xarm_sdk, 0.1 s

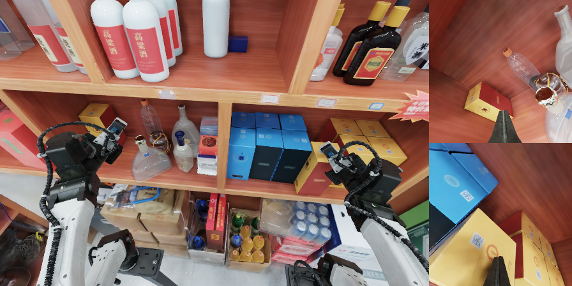R 335 -346 245, 97 5 -22, 20 -67 72, 0. L 289 385 316, 98 9 -18, -6 -73 -68, 0. Camera -107 12 734, 68 7 -73, 11 -99 0
right.set_servo_cartesian([334.9, -345.6, 244.5, 107.2, -41.1, 81.4])
right.set_gripper_position(0)
left.set_servo_cartesian([288.7, 384.6, 316.2, -104.7, -45.6, -74.3])
left.set_gripper_position(0)

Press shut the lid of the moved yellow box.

right.set_servo_cartesian([328.3, -350.7, 215.8, 116.4, -43.6, 72.2])
left.set_servo_cartesian([288.1, 380.7, 286.1, -113.4, -47.1, -68.8])
